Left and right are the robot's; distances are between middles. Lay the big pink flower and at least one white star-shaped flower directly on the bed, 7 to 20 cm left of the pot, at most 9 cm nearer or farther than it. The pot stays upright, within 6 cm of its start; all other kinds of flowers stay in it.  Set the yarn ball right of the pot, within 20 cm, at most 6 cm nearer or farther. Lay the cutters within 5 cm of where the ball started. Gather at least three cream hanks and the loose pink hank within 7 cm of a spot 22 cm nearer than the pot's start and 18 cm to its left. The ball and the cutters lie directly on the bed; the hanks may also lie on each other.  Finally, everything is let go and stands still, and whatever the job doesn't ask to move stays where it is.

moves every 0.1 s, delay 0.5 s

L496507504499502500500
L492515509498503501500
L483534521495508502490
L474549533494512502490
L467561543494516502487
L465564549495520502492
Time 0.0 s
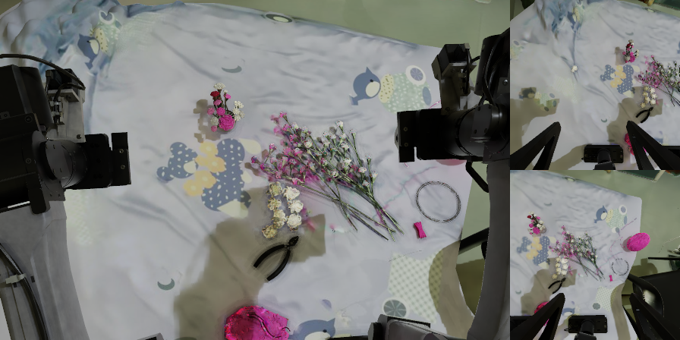C564 R564645334498588548600500504092 L441643324495586550600501508092

L465563552497522502488
L465562553498523502492
L466563551498524501488
L466563549498524501492
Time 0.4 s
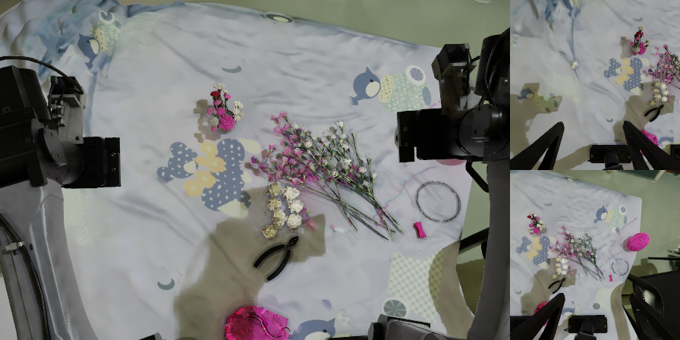C564 R564645334498588548600500504092 L435655328496591542600502504081

L467555548500522501490
L468546547501521500494
L474535539502518500493
L479530532501515499495
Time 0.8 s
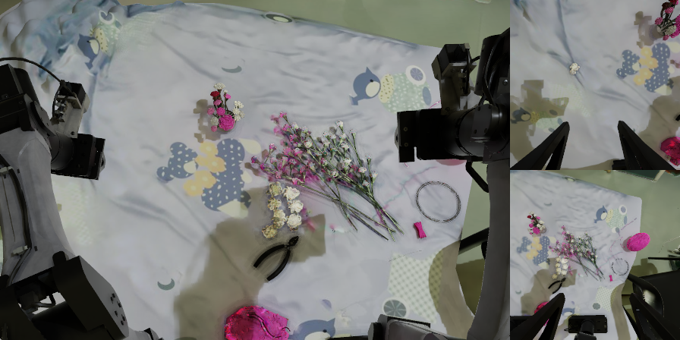C564 R564645334498588548600500504092 L423679341502595530599502486066

L488521520501511498500
L493514514501509497500
L498507507501506497500
L500503504501504496500
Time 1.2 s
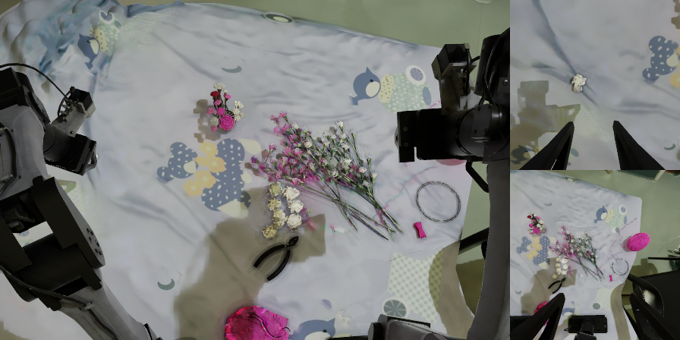C564 R564645334498588548600500504092 L412700354507597522595500468055

L502501502501502496500
L502502502500502496500
L502502501500501496500
L502502501500501496500
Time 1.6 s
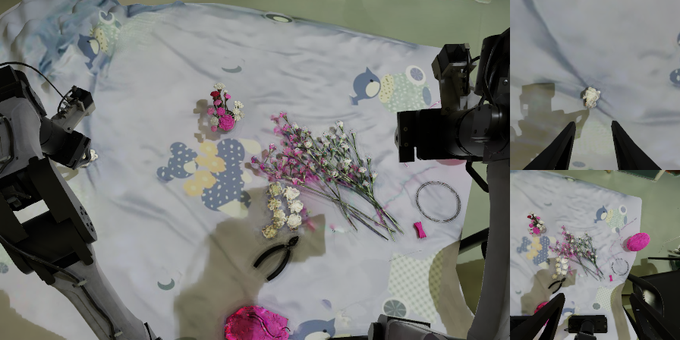C564 R564645334498588548600500504092 L407707360508597521591502458051

L503503500500501496500
L503502499500501497500
L503501499
L502500499
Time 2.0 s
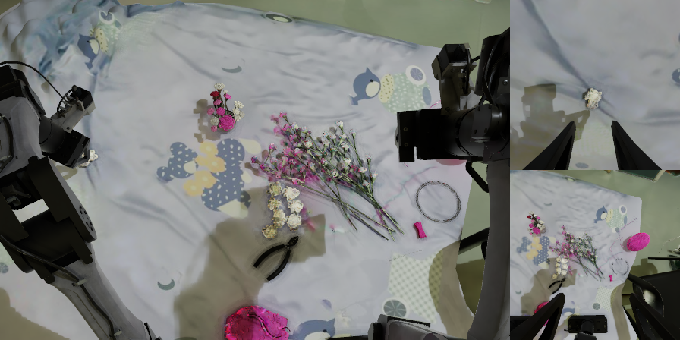C564 R564645334498588548600500504092 L406707361508597522590502457051

L501500498
L501500498
L501501497
L501501498
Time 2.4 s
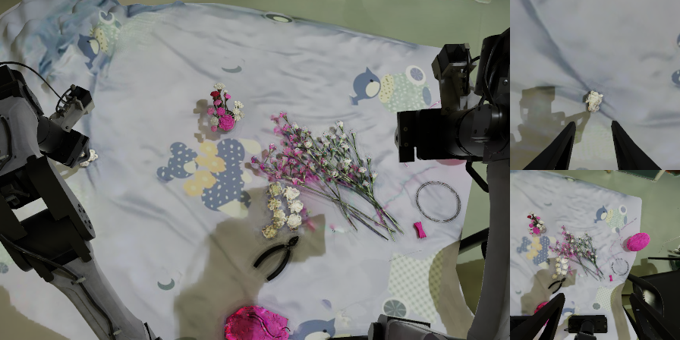C564 R564645334498588548600500504092 L406708362511597523590501456051

L501501498
hold
hold
hold
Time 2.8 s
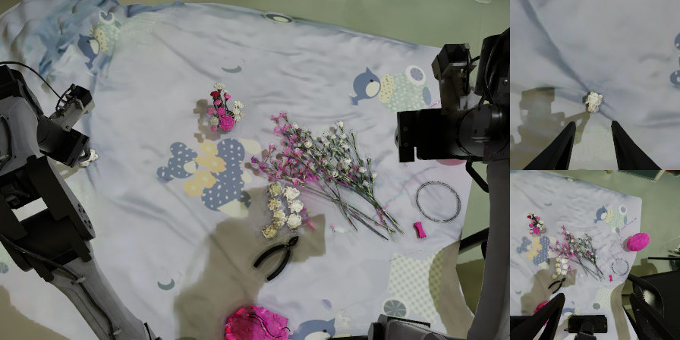C564 R564645334498588548600500504092 L406707362511597523590500456051

L500507502
L501513505
L502523508
L502530511
L502530512
L502529511
L502522511
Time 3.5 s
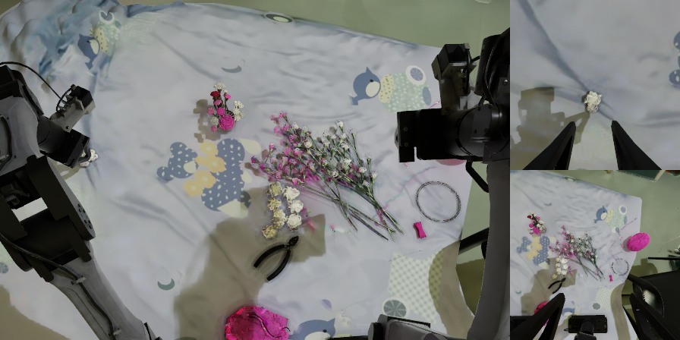C564 R564645334498588548600500504092 L407708362512597523590500456051

L503515511503499502500
L503510511503499502500
L503509509
L503509507501499501495
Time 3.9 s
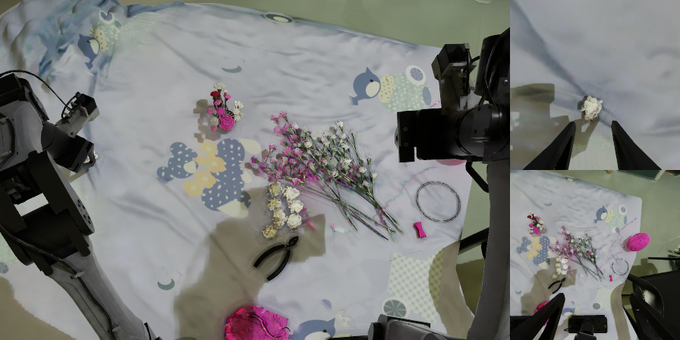C564 R564645334498588548600500504092 L407716362513597520590497456051

L504509506501499501495
L504508506501499501495
L503505506501499501495
L504505506501499501495
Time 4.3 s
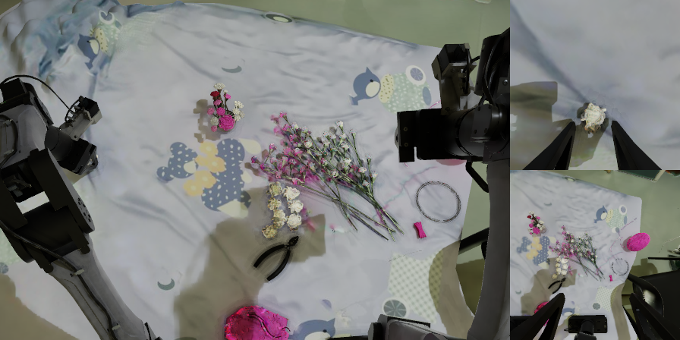C564 R564645334498588548600500504092 L406719363513597520590497456051

L504505506501499501495
L503505505501500501495
L501504503501500501495
L499503501500499501495
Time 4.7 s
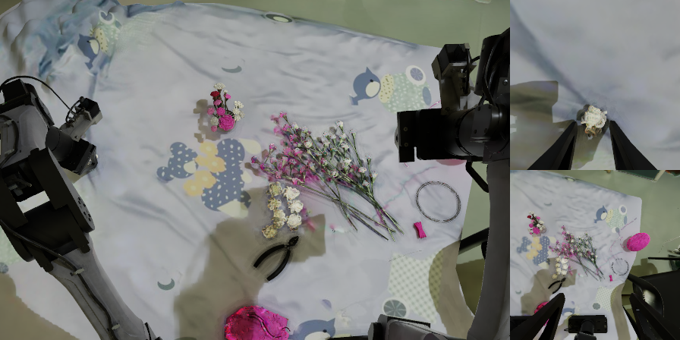C564 R564645334498588548600500504092 L406720363513597520590497456045

L499502500500499501495
L499502499500500501495
L500501498499500501495
L500501497499500500495
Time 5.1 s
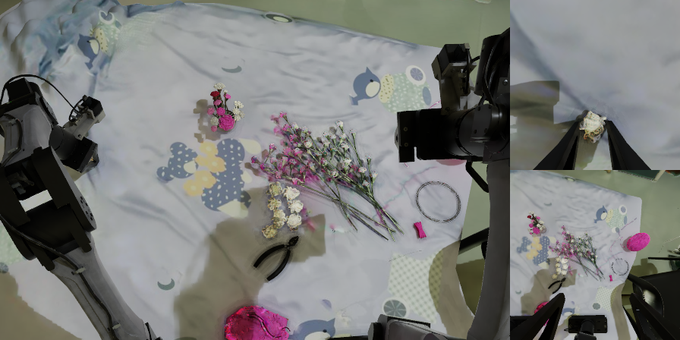C564 R564645334498588548600500504092 L407721364513597521590498456038

L501501497499500500495
L501501497499500500495
L501501497499500500495
L501501496499500500495
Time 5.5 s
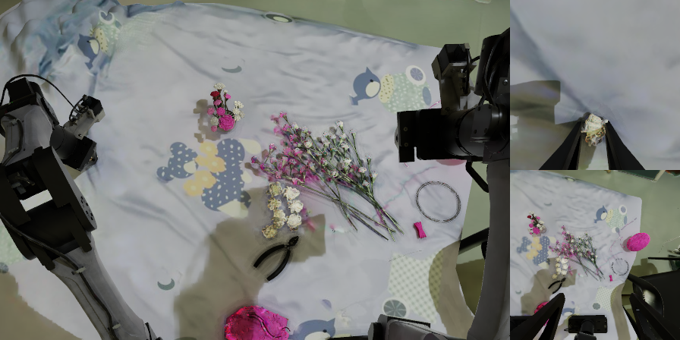C564 R564645334498588548600500504092 L407721365512597523590499457031

L502501496499500499495
L502501496498500499495
L502501496498500499495
L502493496498500499495
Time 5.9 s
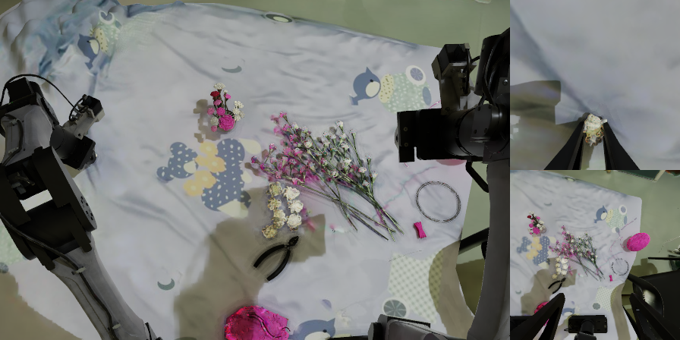C564 R564645334498588548600500504092 L407721365511597523590500457024

L501485497499500500508
L504475495
L507465493
L524461480499498500500
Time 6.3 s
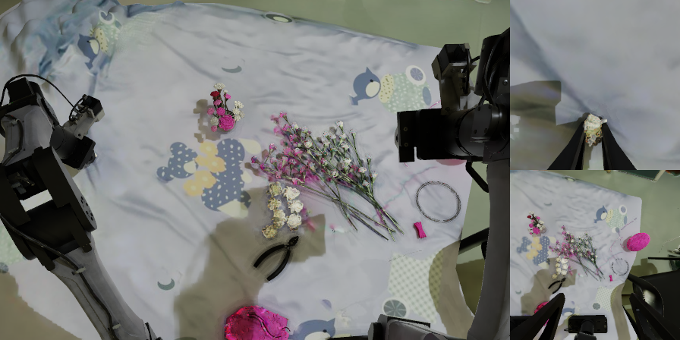C564 R564645334498588548600500504092 L407721366511597523590500457021

L539457470500496500500
L554459461502495501500
L556463464506493503500
L554473468508492504500
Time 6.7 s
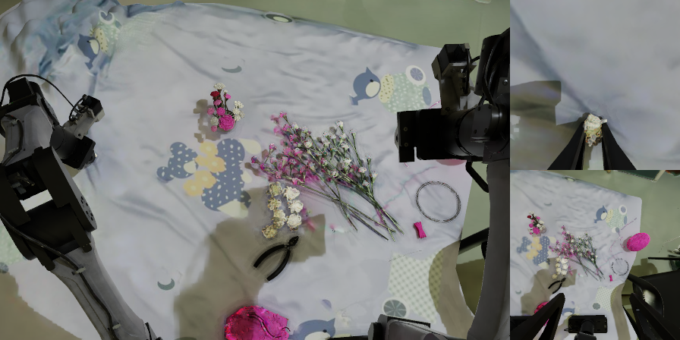C564 R564645334498588548600500504092 L407721365511597523590500457021

L550480472509491505500
L541486481510490505500
L535489487510490504500
L520495499511491504500
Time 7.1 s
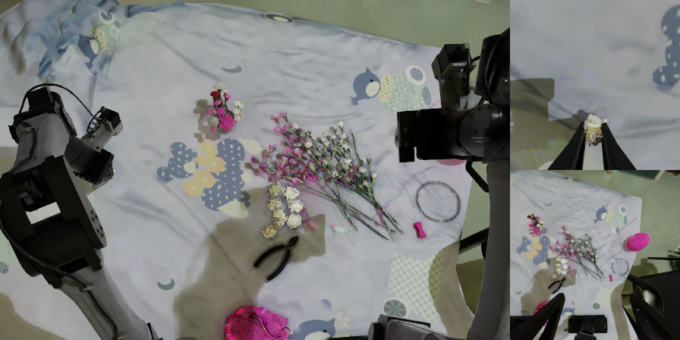C564 R564645334498588548600500504092 L423717351515598515591493458021

L510501506510493503500
L500503514510494503500
L496502518510496503500
L495498519510498503500
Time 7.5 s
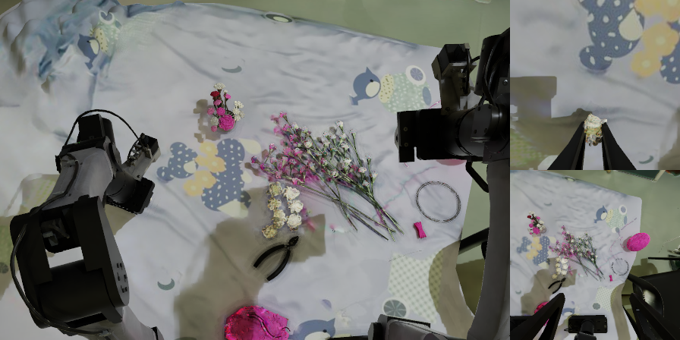C564 R564645334498588548600500504092 L443716336513598513592493462021

L495498518509499503500
L495497518509499503519
L495497518508499503519
L494497519508500503512
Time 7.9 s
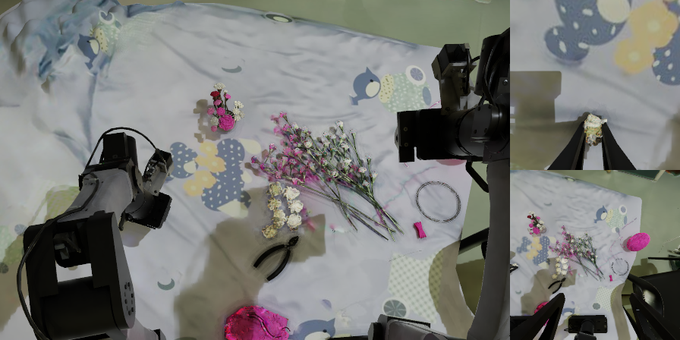C564 R564645334498588548600500504092 L448721331511598515594494467021

L490498519508499504500
L491498516507499504500
L493498512505499503500
L495498508503500502500
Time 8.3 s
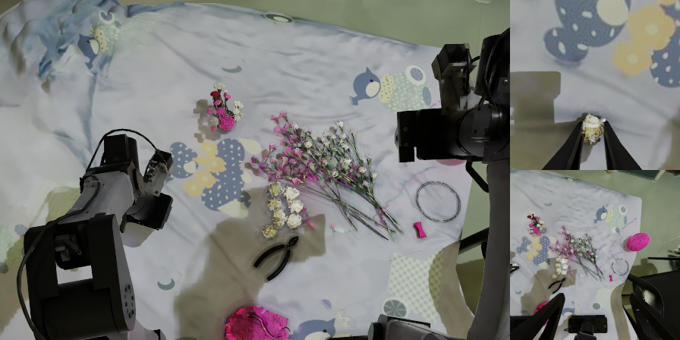C564 R564645334498588548600500504092 L450721331512598516595494468033

L496498505
L497498503
L498497503
L498497502
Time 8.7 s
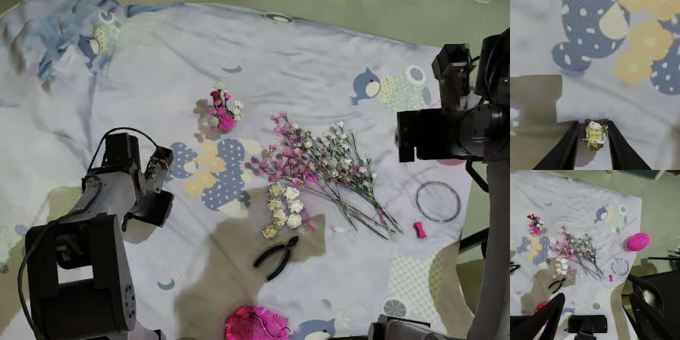C564 R564645334498588548600500504092 L449721334510597521595497468039

L498497502
L498497502
L498497502
L498498502
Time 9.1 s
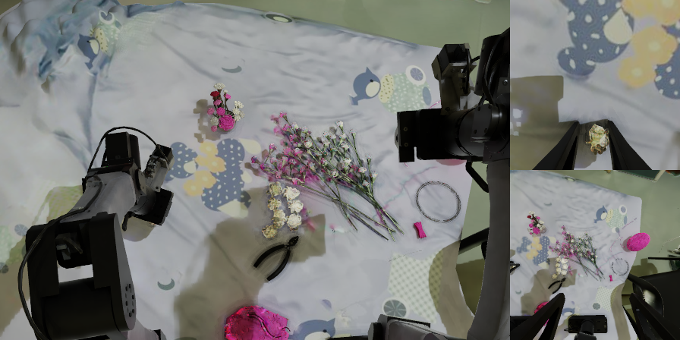C564 R564645334498588548600500504092 L448721335509597523595499468039

L499498502
L500498501
L501498501
L501498500
L502498500
L502498500
L502498500
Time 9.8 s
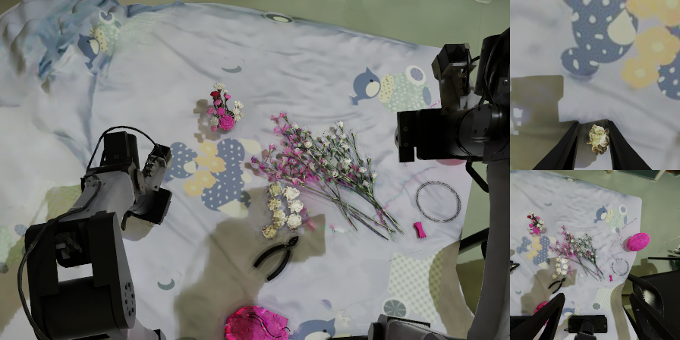C564 R564645334498588548600500504092 L447721336508597523595499468039

L501498500
L502499499
L502499499
L502499499
L501490499
L501481498
L503469497
L506460495501499500500
L527463487501497500500
L548471478499494499500
L571485468497492499505
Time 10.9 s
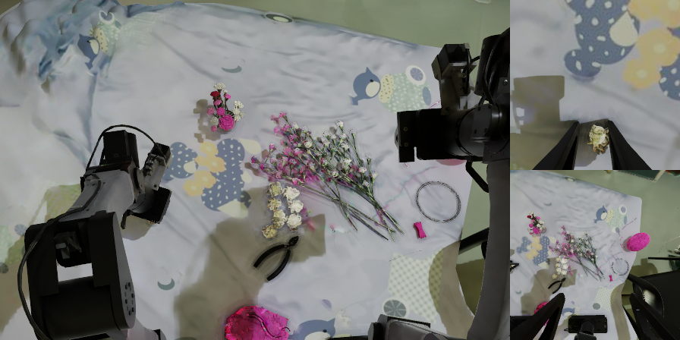C564 R564645334498588548600500504092 L447720336508597523595500468039

L577497461495487499505
L575506457494483500505
L571507460496480501500
L563506466498478501500
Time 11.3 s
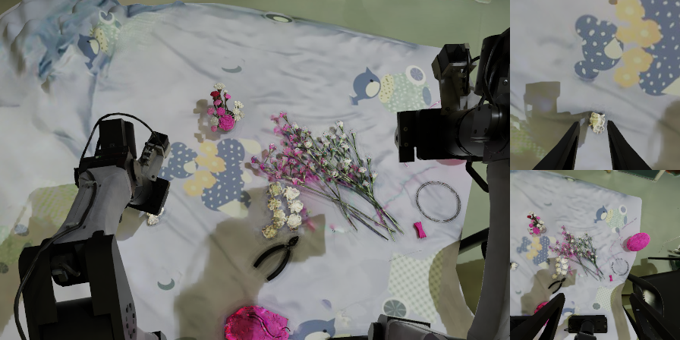C564 R564645334498588548600500504092 L448711337507596526595502469039

L556505471499478501500
L542505478499479502500
L535504485500481503500
L522502492501484502500
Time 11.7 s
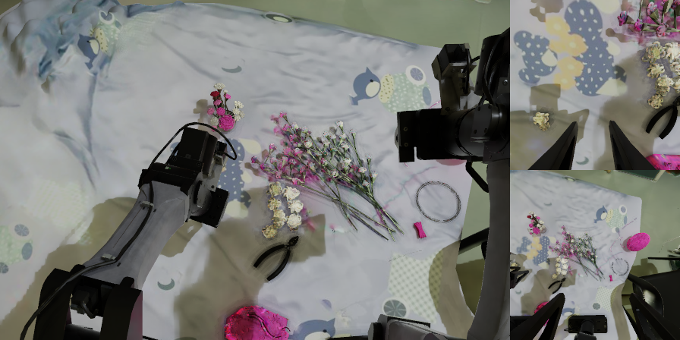C564 R564645334498588548600500504092 L480706329510596525594499467045

L513502495501486502500
L502502498500489503500
L498503499500492503500
L496503499500495503500
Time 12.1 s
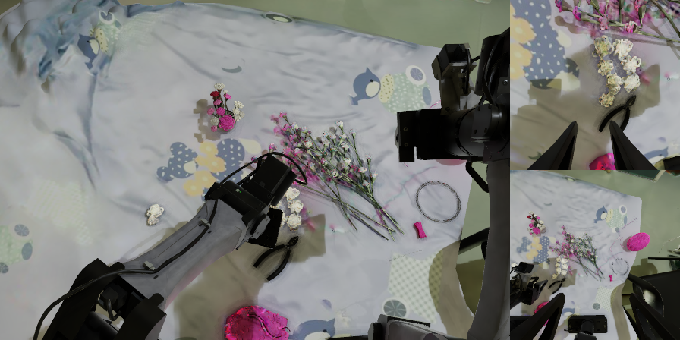C564 R564645334498588548600500504092 L502707319508597524597498476046

L495503499501496504500
L495502499501497504500
L495503499500497504500
L496502498500498503500
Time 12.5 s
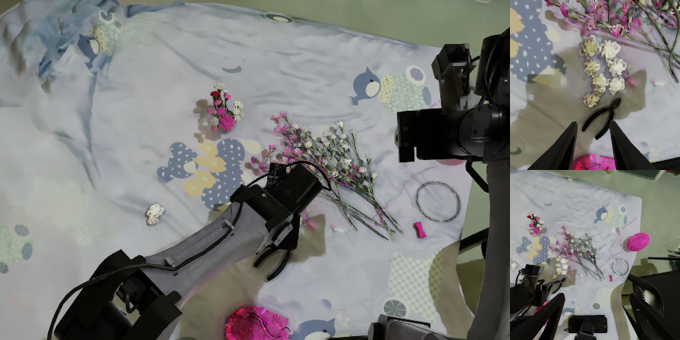C564 R564645334498588548600500504092 L508707318506597525599497486046

L497502499
hold
hold
hold
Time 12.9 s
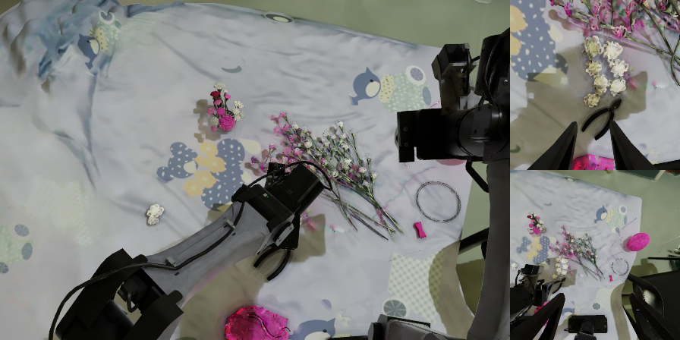C564 R564645334498588548600500504092 L507707318505597525599498488046

hold
hold
L501506503
L502513506
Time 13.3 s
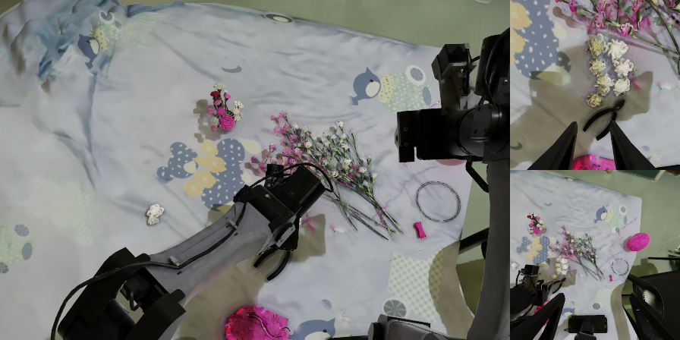C564 R564645334498588548600500504092 L506708318502597525599500490046

L503522510
L503528513
L505529514502501498500
L503528513502501497500
L502521511503501497500
L501514510503501497500
L502509508503501497500
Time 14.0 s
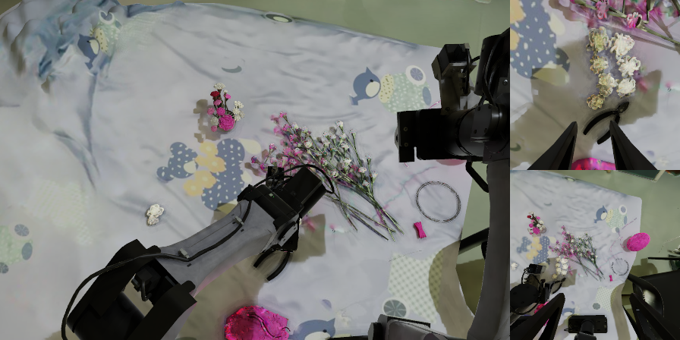C564 R564645334498588548600500504092 L506712318500597523599503490046

L501508507502501497500
L499508505501501498495
L497508504501501499495
L497507503501501499495
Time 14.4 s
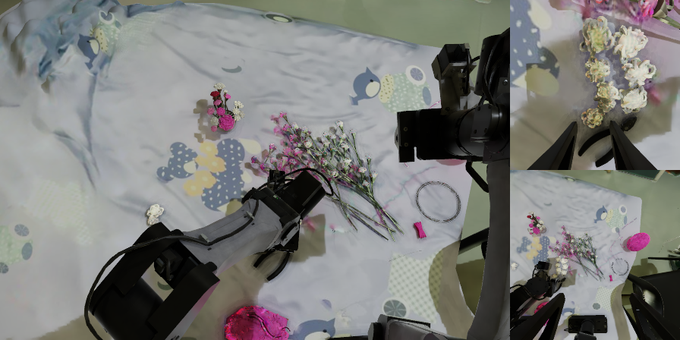C564 R564645334498588548600500504092 L507719320499597523599503490046

L497507503501501499495
L497507503500501499495
L497506503501501499495
L498505503500501499495
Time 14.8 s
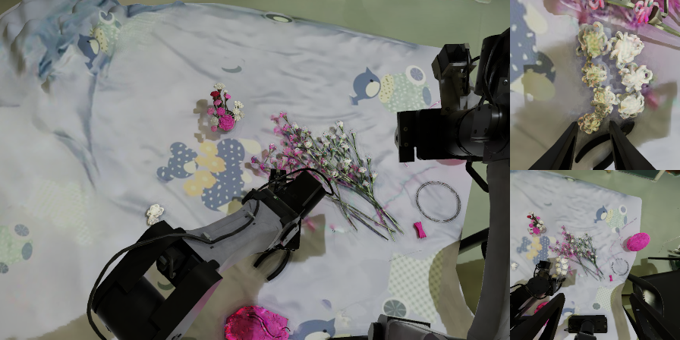C564 R564645334498588548600500504092 L508720321501597524599502490043

L500503502500501499495
L502500502500501499495
L502500500500501499495
L501500499500500499495
